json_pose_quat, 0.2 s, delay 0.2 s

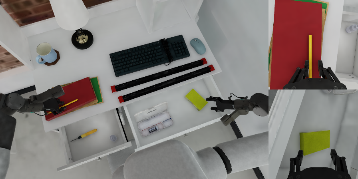R 214 -453 -54, 43 51 -74, 71 31 63, 66. L 441 295 81, 5 -47 -88, -99 -11 0, 21. Camera 105 44 1028, 30 -11 -95, -34 -94 0
{"right": {"position": [0.214, -0.453, -0.054], "rotation": [0.061, 0.469, 0.807, 0.353], "gripper": 0.066}, "left": {"position": [0.441, 0.295, 0.081], "rotation": [0.162, 0.723, -0.647, 0.181], "gripper": 0.021}}

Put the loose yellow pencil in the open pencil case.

{"left": {"position": [0.446, 0.308, 0.078], "rotation": [0.163, 0.724, -0.646, 0.177], "gripper": 0.020}}
